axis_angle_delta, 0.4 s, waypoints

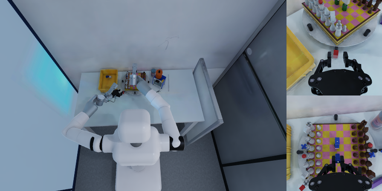R 654 34 137, 60 -2 -80, -3 -100 0, 11. L 542 173 84, 65 -54 -54, -64 -77 0, 28. Camera -175 -29 1339, 47 -1 -88, 0 -100 1

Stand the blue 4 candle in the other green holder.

right position: -0.1 0.0 -0.5; rotation: -0.54 0.51 0.67 0.1; gripper: 0.0
left position: 0.0 0.1 -1.5; rotation: 0.74 0.58 0.35 1.7; gripper: 2.8
